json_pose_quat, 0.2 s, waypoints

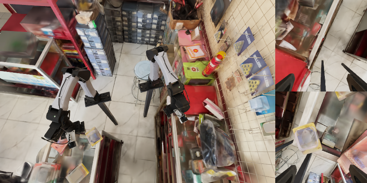R 262 -362 434, 25 2 -97, 7 -100 0, 92. L 317 279 421, 41 6 -91, 12 -99 -1, 91. Camera 466 -26 1313, -39 11 -91, 28 96 0
{"right": {"position": [0.262, -0.362, 0.434], "rotation": [0.006, -0.991, -0.037, -0.125], "gripper": 0.092}, "left": {"position": [0.317, 0.279, 0.421], "rotation": [0.019, -0.976, -0.058, -0.210], "gripper": 0.091}}

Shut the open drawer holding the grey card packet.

{"right": {"position": [0.274, -0.327, 0.403], "rotation": [0.018, -0.981, -0.125, -0.148]}, "left": {"position": [0.264, 0.337, 0.426], "rotation": [0.040, -0.961, -0.182, -0.205], "gripper": 0.092}}
